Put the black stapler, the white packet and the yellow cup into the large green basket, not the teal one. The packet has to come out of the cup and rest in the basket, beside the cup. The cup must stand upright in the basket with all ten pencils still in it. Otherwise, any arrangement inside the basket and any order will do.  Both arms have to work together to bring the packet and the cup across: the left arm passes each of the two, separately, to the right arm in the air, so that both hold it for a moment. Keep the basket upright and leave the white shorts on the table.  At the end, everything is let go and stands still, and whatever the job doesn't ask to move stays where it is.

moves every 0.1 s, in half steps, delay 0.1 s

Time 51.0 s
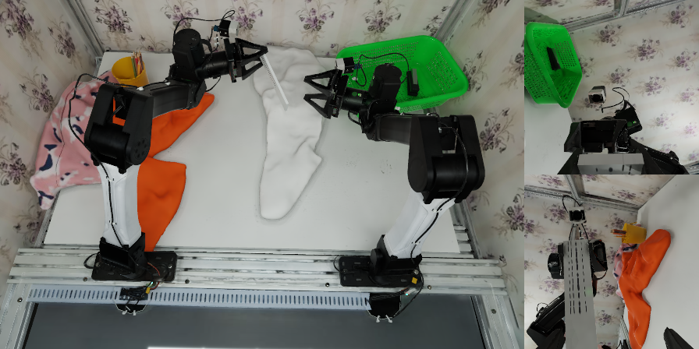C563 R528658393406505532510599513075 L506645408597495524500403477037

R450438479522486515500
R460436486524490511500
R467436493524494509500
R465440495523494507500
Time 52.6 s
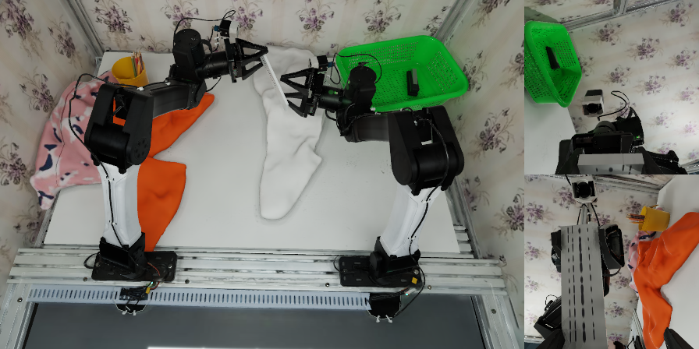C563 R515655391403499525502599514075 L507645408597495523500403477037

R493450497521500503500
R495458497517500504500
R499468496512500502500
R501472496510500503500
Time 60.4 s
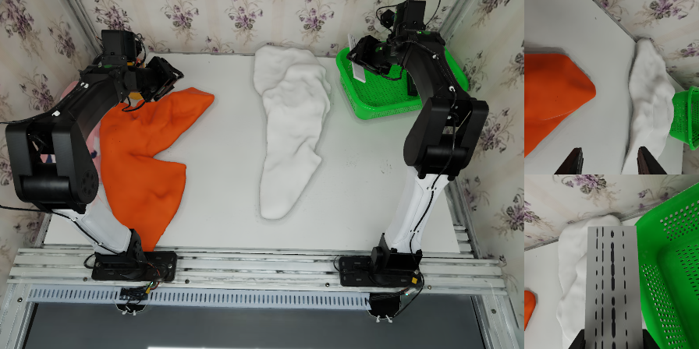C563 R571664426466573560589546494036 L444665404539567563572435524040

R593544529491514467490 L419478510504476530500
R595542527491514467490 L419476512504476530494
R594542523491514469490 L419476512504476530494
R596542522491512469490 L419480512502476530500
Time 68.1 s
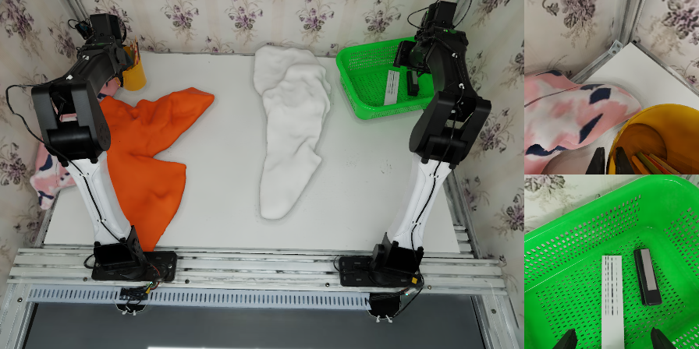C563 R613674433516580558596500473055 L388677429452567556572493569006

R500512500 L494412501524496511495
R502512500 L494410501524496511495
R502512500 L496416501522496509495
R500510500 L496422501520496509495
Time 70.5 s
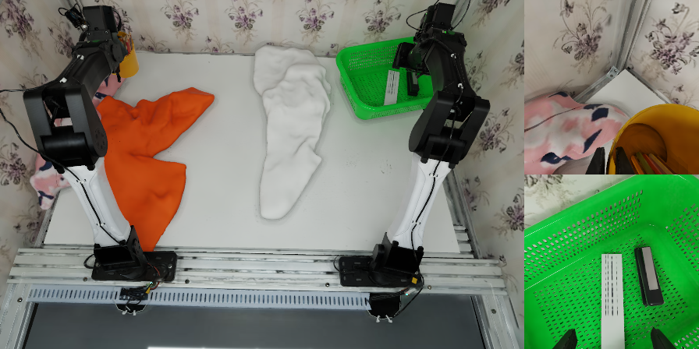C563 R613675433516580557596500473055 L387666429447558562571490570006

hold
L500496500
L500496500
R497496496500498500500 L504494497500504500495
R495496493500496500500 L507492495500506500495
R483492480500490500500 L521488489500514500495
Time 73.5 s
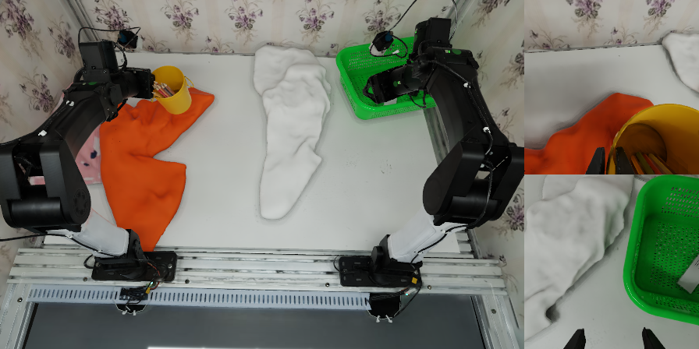C563 R572657390473582550589501546039 L432661402526559577596489475006

R440480432498464502500 L575486447501548496495
R437480428499462504500 L578486442501550496495
R444486435497468505500 L567486448501544496495
R439484430497466505495 L573486443501548494495
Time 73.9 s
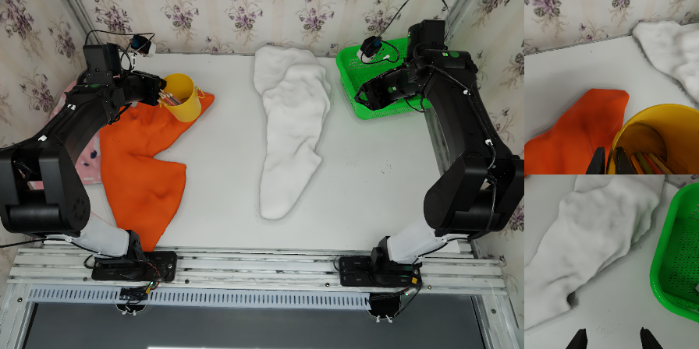C563 R564654383466582545581502559039 L441660397540559571590489458006

R436482424496464503495 L576488438499550494495
R444486433496468503500 L567488444499544494495
R441486428497466505500 L572488437499548494495
R438486424497464505500 L575486434501552494495
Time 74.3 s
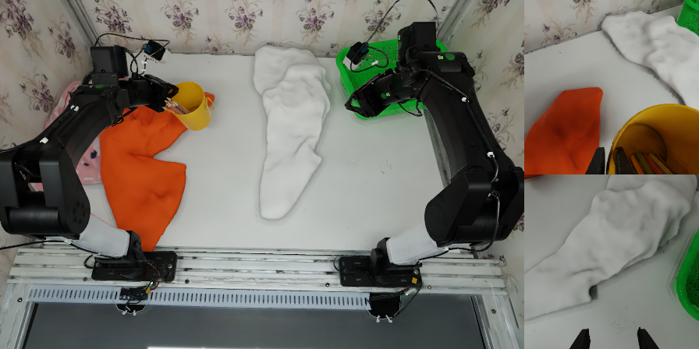C563 R556651375460583540572502569035 L449661392552559562581489443006

R448490433497468505500 L566484440501544494495
R443486429497466505495 L570484437501548494495
R441486426497466505495 L573482435499550492495
R448488433494470503500 L562480442499544492495
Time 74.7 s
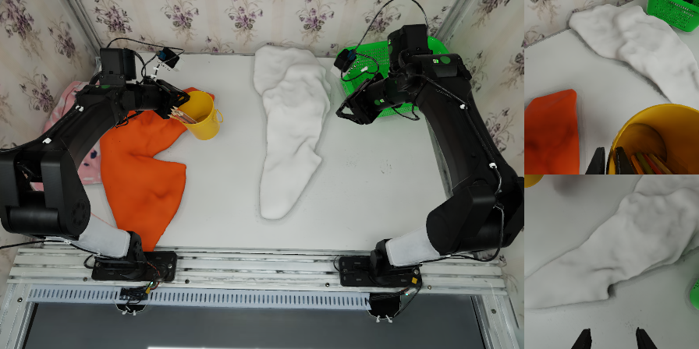C563 R548649368455583533562502579031 L457662386562560551569490428006

R443486429495468505500 L568478440499548492495
R441486426495466505500 L570476441501550492495
R448484437497470505500 L561476449501544490495
R445480431499468504500 L565484444497546490495
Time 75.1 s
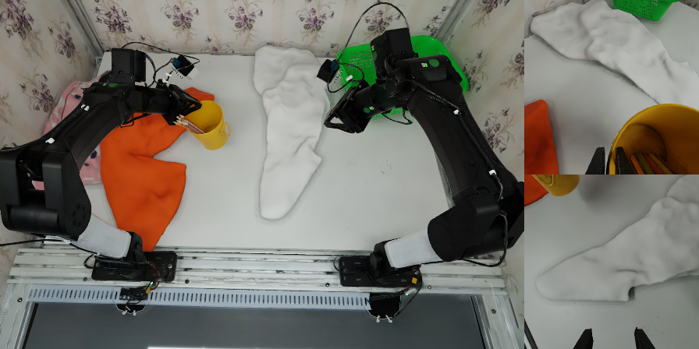C563 R539648359451584524549504587031 L466662380570559539554491416006

R443476429499466506500 L566486440495548491495
R451478438501470506500 L559484447495544491495
R446476437501468506495 L564482440494546489495
R442476436501468506495 L565484436494548489495
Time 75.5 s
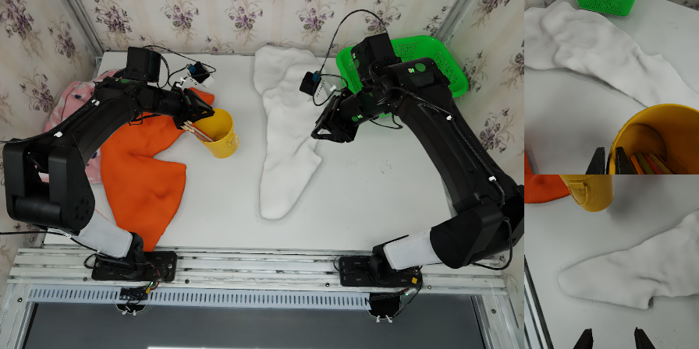C563 R532647352448584516538505593028 L474663376576560526538491408006

R449476443501472506500 L556484441494542489495
R447480439499470506500 L560484439492546489495
R444482437499468506500 L561482434492548489495
R451484444499472506500 L554480442492542489495
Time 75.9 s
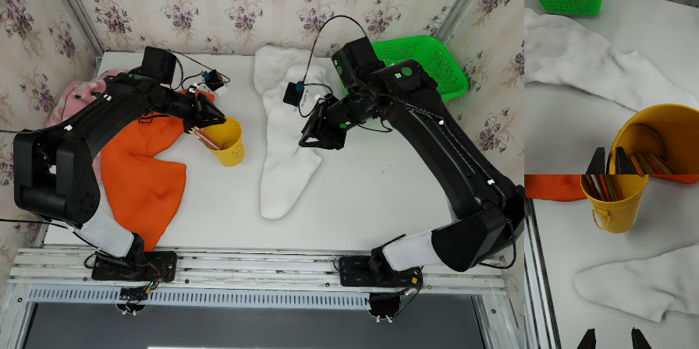C563 R523646344446584509524505597026 L482663371579561511520492402006

R446490445497470507500 L557482433490544489495
R444496450497470505500 L555482433488544490495
R447498455497472505500 L550480440488540490495
R450504461497474505500 L546482439486538490495
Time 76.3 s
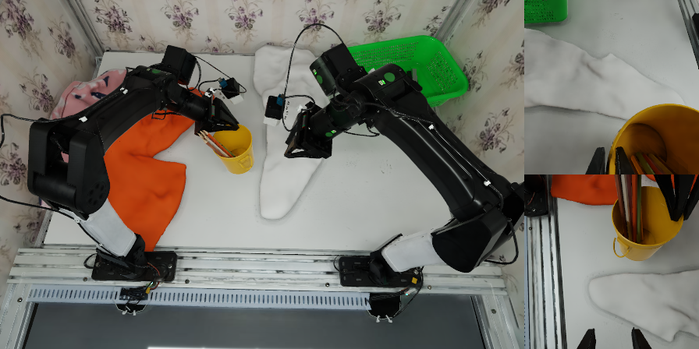C563 R514646337446584500509506599026 L492664365579561495499493400006

R457504470497476507500 L538480440486534490495
R457502472499478506500 L538480442486532490495
R464500477499480506500 L531478447484528488495
R469498480499482506500 L525478452484524488495
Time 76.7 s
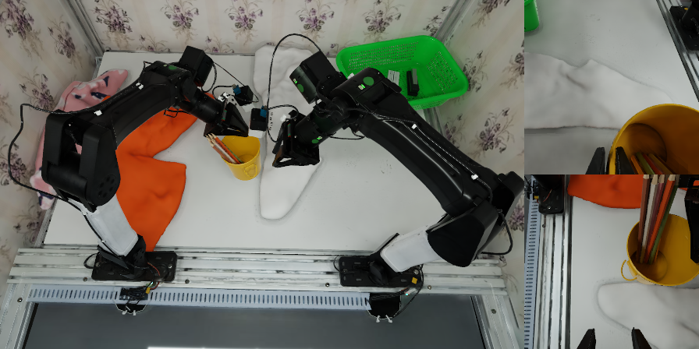C563 R509648334446584495502507600026 L496665361577562486487493401006

R473496484499484508500 L520476457484520488495
R474498486499486508500 L520476457484518490495
R475498483499486506500 L520474457482518490495
R477500483499486506500 L518474459482516490495
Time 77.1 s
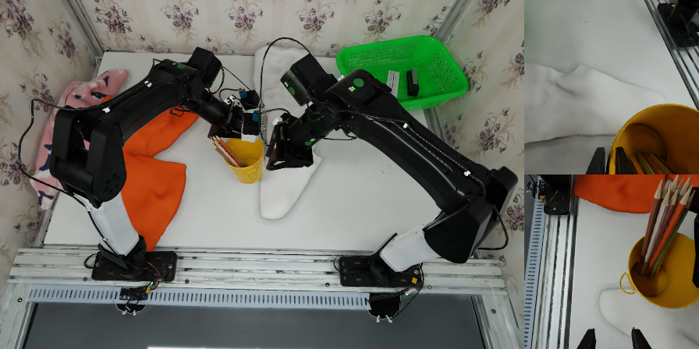C563 R506649333446584493497507600026 L499665359576562480480494402006

R480502485499486506500 L517476461482516490495
R480500487499486506500 L514476460482514490495
R484500488497488507500 L511476462482512488495
R486498488497490505500 L507474465482510488495
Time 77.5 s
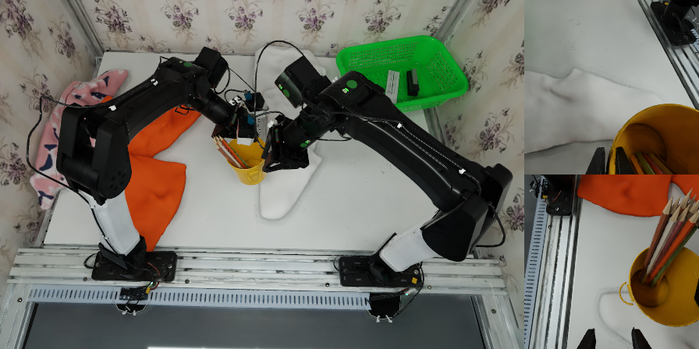C563 R504650332446584491494507600026 L501665358575562477475494403006

R490494489499492506500 L506474469482506488495
R492492489499492506500 L506474471480506491495
R492492489499492506500 L506474471480506491495
R492492487499492506500 L506474471480506491495
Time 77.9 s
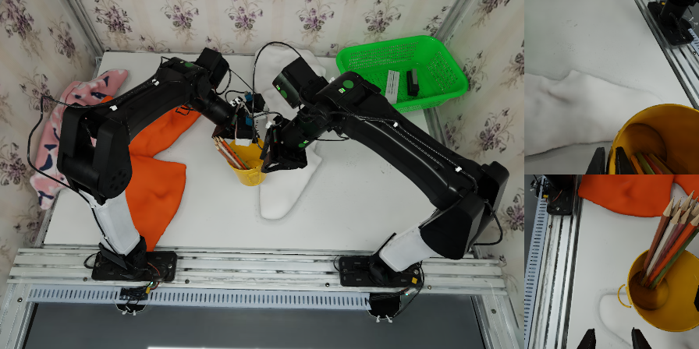C563 R504650332446584490493507600026 L501665357575562476474494404006

R494492489499494504500 L504478471482504490495
R497494492 L502482475485504492495
R499496496 L501488482489502496495
R500496498 L501492490493500497495
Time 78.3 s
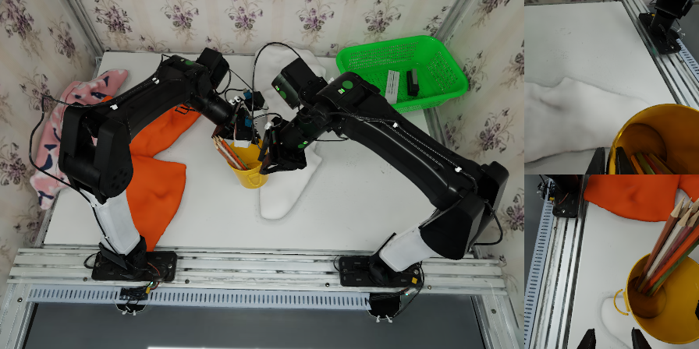C563 R503650331445582488491508599026 L502663354576557471472488405006

L501496496
hold
hold
hold
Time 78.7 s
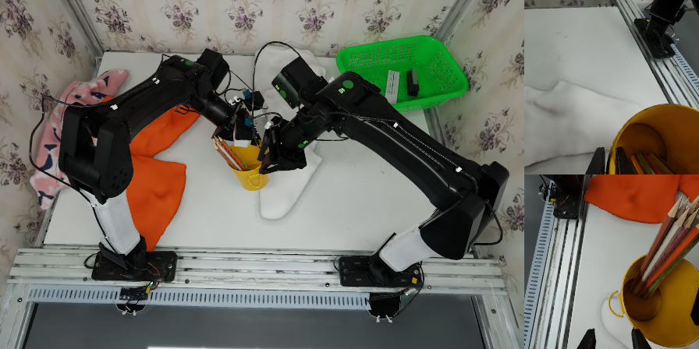C563 R503649331444582488490507599026 L502662354577556469472487405006

hold
R498506500
R492512503
R481526507
R471540512501500496500
R466554515
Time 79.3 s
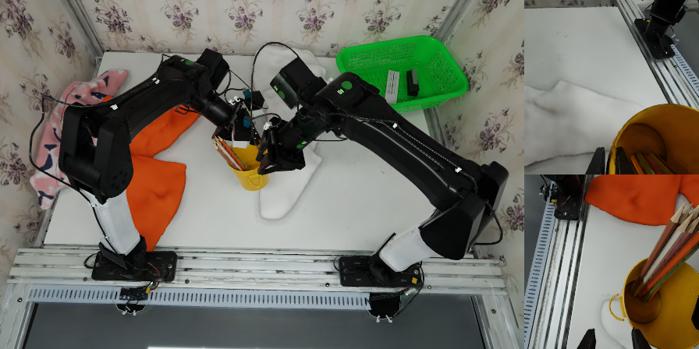C563 R500650331443582488488506599026 L502662354577556470472487405006

R470562515499504492500
R476560514499506492500
R484544514499508494500
R488538512501508496500
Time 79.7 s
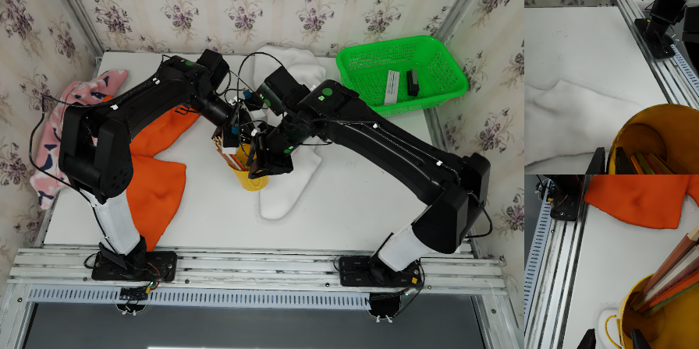C563 R496656331445582487487507599026 L502663354577556469472486405006

R489538510501508496500
R489540508499506494500
R489538508499506494500
R493534509499506494500
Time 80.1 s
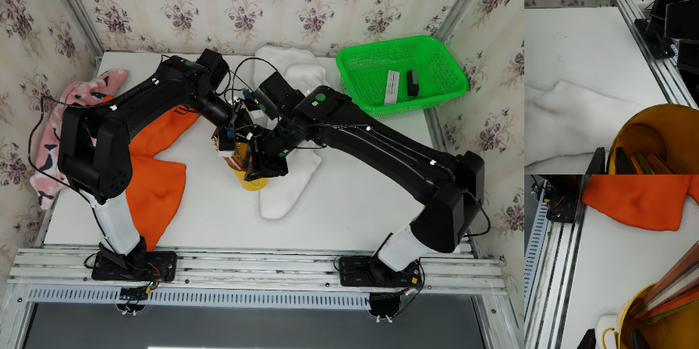C563 R494658331444582487487507599026 L502662354577556470472487405006

R495532509499506494500
R495532507499506494500
R497532508499506494500
R499532508499506494500
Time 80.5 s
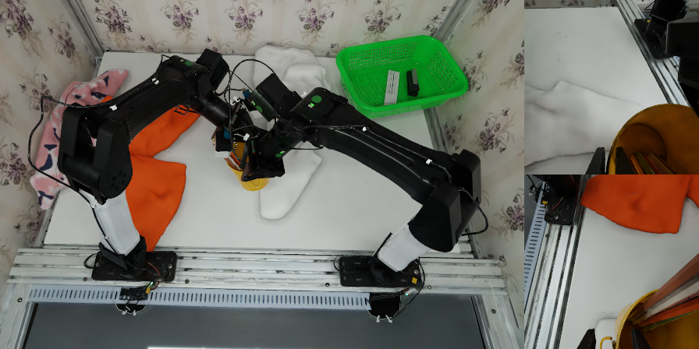C563 R492659331444582488487506599026 L502662354577556470472487405006

R501530508499506492495
R503528508499506492495
R503528508499506492490
R501526508499506494492
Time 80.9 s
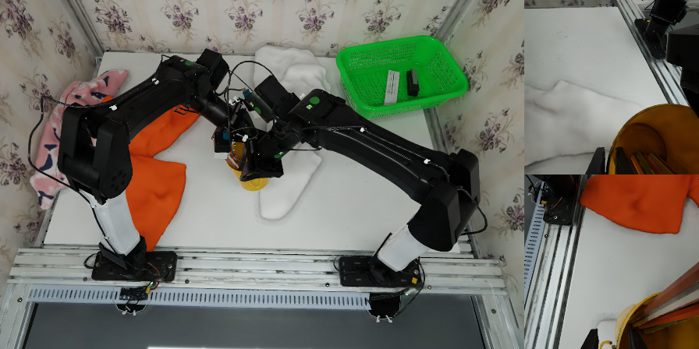C563 R492660331444582488488506599018 L502662354577556470472487405006

R501524506499506494490
R501516504499504496494
R500508500500502498489
R502506498498500498492
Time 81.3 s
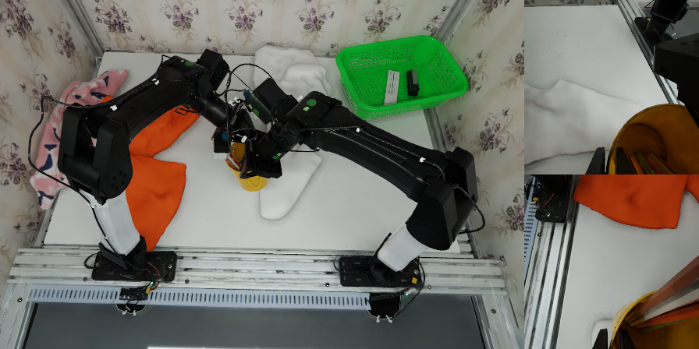C563 R492662332446583489490506599007 L502663353577557470472487405006

R502504498498500498494
R502504500498500498494 L498496502
R502504500498500498494
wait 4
L502496500
L502496500
L502496500
L502496500
L502496500500500498517
L502494500500500498517
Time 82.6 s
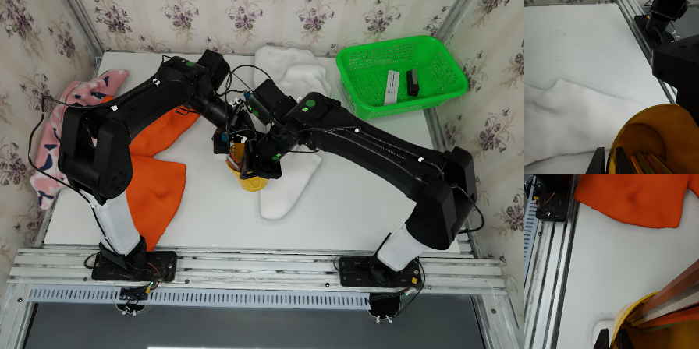C563 R492663332446584489490507599006 L502663353576557470472487405009

L502494500500502498513
R496484503505500505494
R494480503507500507494 L495494507506504501500
R496480503505500507494 L491488509508504501500
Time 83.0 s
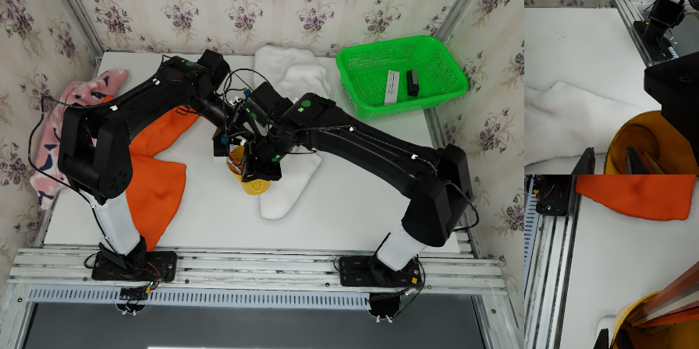C563 R492665331448585487490509599006 L502662353577556469473484405022

R498482502505500505494 L477470520508500499500
R500488500 L461458526508498497500
R504492499 L450444530509492495500
R508492503 L445442526507488495500
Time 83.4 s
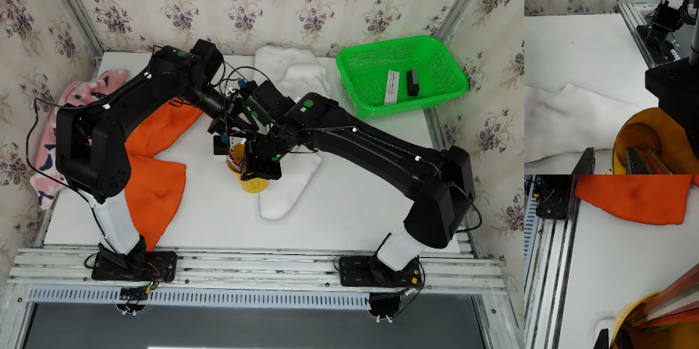C563 R492664331447584488490508599006 L498654358580554474475490404022

R511492504 L450448517506488497500
R524488513 L450442519507486495500
R537486519503502504494 L451440521509486495500
R537488519 L456452519507486495500
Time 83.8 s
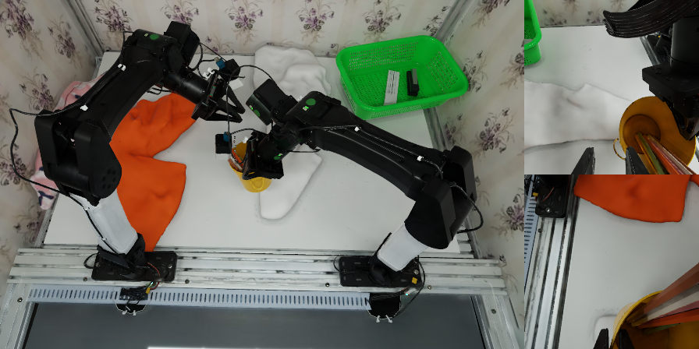C563 R495663334447584489492508599006 L490644362584552483484495401022

R546486526503504504494 L468466513506490497500
R555484532503506504494 L477478507502494500500
R554486535502506502494 L483488507502496500500
R556484540502510502494 L487496506
